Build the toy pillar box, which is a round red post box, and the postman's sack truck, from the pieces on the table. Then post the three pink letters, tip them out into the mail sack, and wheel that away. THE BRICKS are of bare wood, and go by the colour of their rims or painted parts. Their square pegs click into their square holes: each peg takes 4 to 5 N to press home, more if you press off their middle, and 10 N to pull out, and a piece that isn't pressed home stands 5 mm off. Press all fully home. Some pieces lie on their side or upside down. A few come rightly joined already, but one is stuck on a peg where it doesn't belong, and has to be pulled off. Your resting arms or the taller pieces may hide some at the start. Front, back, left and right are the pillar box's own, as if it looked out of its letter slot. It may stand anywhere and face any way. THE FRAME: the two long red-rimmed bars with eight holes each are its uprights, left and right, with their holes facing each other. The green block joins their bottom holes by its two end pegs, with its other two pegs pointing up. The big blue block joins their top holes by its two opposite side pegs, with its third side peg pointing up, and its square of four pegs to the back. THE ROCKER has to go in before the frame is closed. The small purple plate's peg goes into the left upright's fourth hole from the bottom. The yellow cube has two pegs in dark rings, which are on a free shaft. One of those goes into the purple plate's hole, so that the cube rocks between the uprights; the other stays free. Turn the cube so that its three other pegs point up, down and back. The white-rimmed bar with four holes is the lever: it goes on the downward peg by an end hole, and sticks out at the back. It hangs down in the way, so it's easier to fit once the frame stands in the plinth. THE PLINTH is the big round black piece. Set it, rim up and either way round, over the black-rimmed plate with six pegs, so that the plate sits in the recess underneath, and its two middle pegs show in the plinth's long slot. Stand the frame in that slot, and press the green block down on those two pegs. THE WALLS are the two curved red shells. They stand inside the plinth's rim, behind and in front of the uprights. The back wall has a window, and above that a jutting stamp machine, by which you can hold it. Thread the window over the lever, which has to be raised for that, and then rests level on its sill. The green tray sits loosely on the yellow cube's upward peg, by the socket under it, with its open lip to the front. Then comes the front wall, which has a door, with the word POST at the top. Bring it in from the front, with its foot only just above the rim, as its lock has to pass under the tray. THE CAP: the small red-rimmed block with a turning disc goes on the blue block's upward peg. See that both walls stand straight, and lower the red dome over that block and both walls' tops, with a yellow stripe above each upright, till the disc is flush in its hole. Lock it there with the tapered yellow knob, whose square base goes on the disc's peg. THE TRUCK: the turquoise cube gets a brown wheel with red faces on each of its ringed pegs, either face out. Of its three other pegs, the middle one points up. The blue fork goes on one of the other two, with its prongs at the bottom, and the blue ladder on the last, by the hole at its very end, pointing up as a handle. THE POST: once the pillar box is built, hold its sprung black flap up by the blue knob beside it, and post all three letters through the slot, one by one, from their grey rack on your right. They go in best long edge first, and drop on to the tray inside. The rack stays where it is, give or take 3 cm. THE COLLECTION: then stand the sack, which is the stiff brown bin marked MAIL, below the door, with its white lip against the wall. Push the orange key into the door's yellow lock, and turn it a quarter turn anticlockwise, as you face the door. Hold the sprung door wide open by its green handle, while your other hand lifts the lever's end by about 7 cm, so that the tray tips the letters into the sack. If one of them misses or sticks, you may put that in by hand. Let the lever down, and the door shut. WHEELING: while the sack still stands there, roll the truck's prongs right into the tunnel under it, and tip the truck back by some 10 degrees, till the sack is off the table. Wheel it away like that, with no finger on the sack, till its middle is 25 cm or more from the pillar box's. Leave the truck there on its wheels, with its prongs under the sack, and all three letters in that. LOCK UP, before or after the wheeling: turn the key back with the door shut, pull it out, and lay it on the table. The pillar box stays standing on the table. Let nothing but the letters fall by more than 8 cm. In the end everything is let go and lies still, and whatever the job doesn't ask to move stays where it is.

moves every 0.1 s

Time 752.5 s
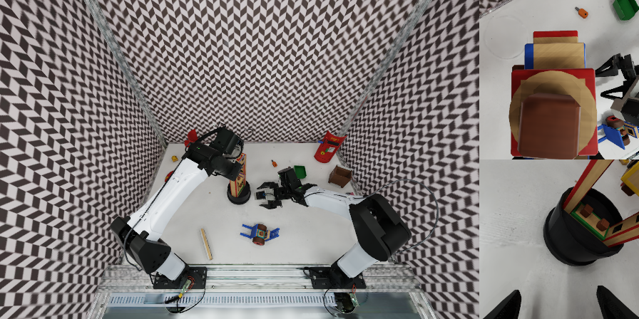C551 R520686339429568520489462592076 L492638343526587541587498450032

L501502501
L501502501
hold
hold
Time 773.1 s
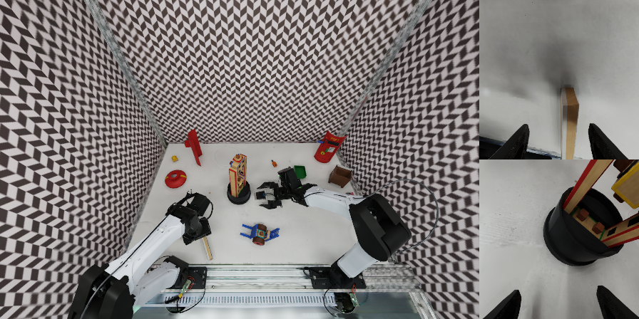C551 R520686339429568520489462592076 L455692295503600502590496542059

L495509491496500502500
L495509490496500502500
L495507491496500502500
L495506491495500502500
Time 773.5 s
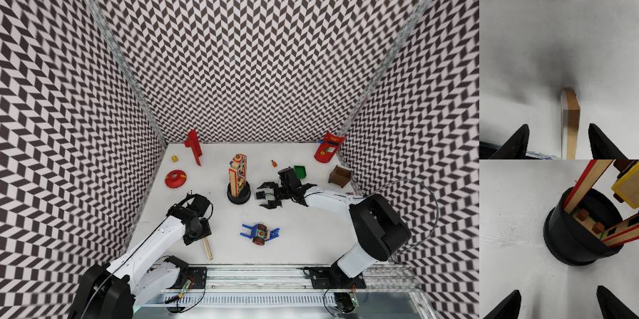C551 R520686339429568520489462592076 L455694295503600502590496542059

L495505491495500502500
L495505490495500502500
L495504490495500502500
L495504490495500502500
L495504490495500502500
L495504490495500502500
L495504490495500502500
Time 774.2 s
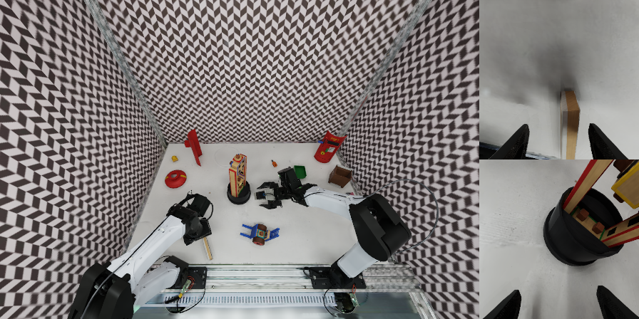C551 R520686339429568520489462592076 L455694295503600502590496543059

L495504491496500502500
L496503493497501501500
L497501495
L498500496
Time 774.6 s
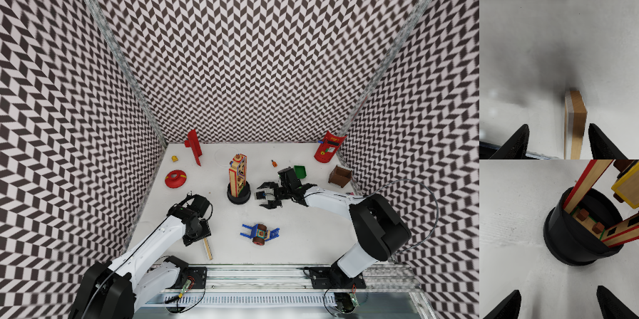C551 R520686339429568520489462592076 L454695294502600501590498543059

L499500496
L499500496
L499500496
L499500496
L499500496
L499500496
L499500497
L499500497
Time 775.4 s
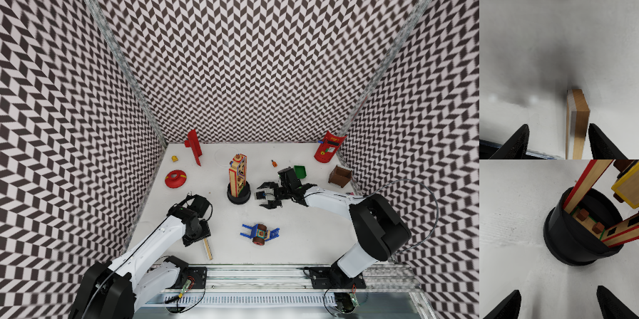C551 R520686339429568520489462592076 L454695294502600499591498542059

hold
hold
hold
L499500499
L498500499500499500500
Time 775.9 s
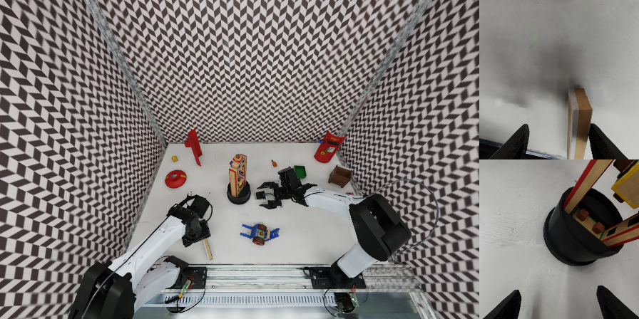C551 R520686339429568520489462592076 L454695293502600499591499542059

L495498498
L494496497
L493495496
L492496496
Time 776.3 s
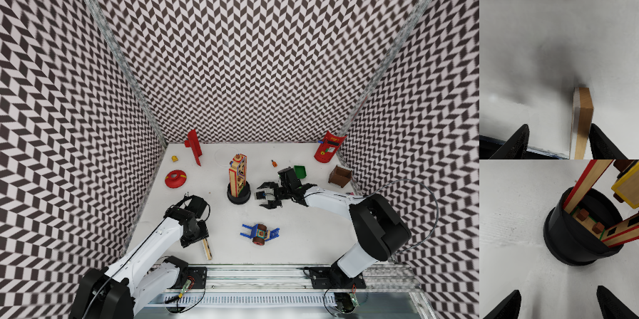C551 R520686339429568520489462592076 L452694293502600499590498543059

L493497496
L494498496
L494498496
L494498497
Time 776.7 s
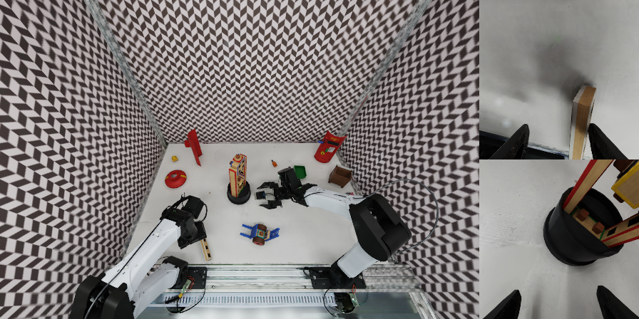C551 R520686339429568520489462592076 L450693291502600499590499543059

L495499497
L497499498
L498500499
hold
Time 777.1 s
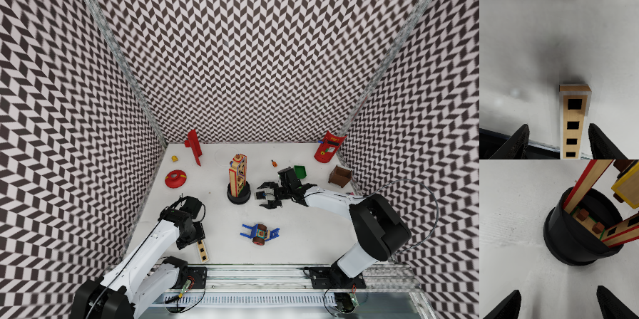C551 R520686339429568520489462592076 L449693291502600499590499543059

hold
hold
hold
L501501503499500499500
L502503505497500498500
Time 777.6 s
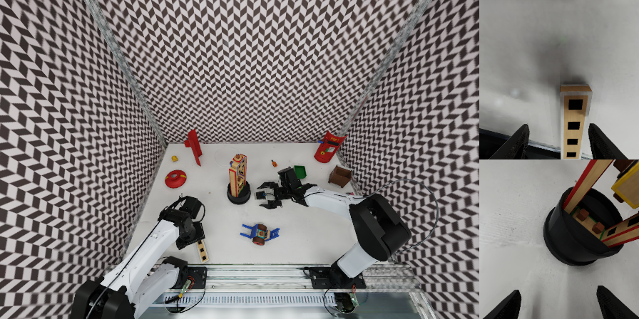C551 R520686339429568520489462592076 L449694291502600498590499543059

L504506510494500497500
L507507516493500496500
L508503518496501496500
L508501520499501495500
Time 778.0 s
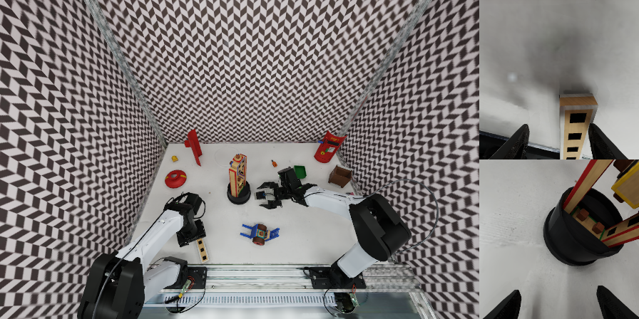C551 R520686339429568520489462592076 L449696292504599487590502543059

L507502519499501496500
L506502516499500496500
L506503513
L506504510502501498500
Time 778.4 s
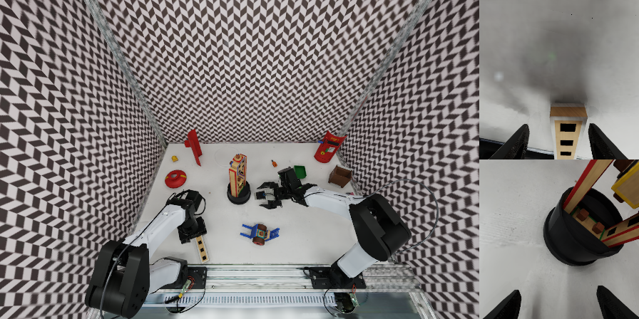C551 R520686339429568520489462592076 L450698294506599484590501543059

L505503508
L504505506
L504506504
L503506503
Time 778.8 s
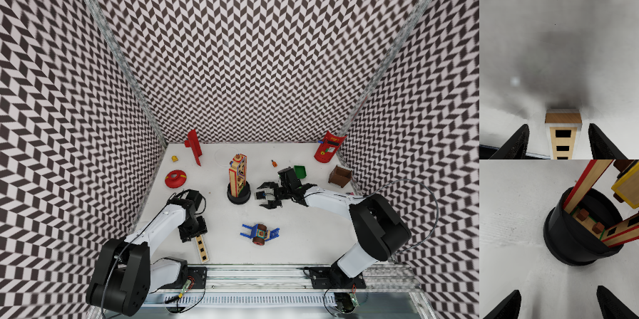C551 R520686339429568520489462592076 L451698296507599486590500543059

L503507502
L503505502
L503504502
L503502501
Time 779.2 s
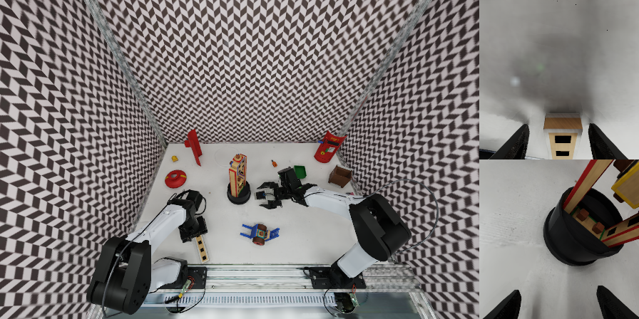C551 R520686339429568520489462592076 L451700296507599486590500543059

L503502501
L503502501
L503502500
L503502501
L503502500
L503502500
L503502500
L503502501
L503502501
L502502501
L502501501
L502501500
L502501500
L502501500
L502501500
L502501500
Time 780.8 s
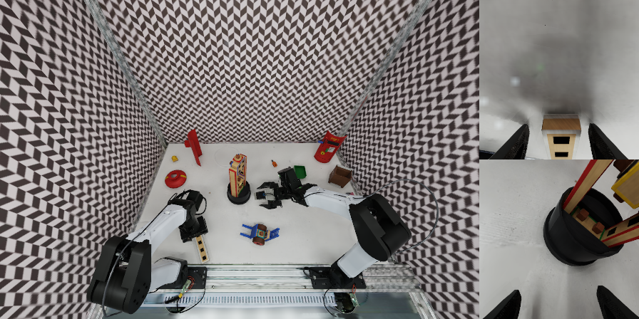C551 R520686339429568520489462592076 L451700296507599486591500542059

hold
hold
hold
L500500501500500500460
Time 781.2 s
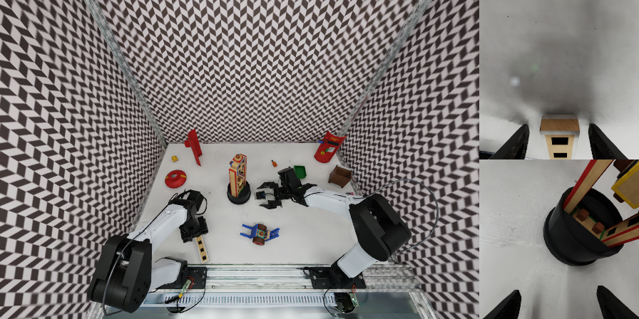C551 R520686339429568520489462592076 L451700296507599486591500542050

L500500501500500500460
L500500501500500500460
L500500501500500500469
L500500501500500500469
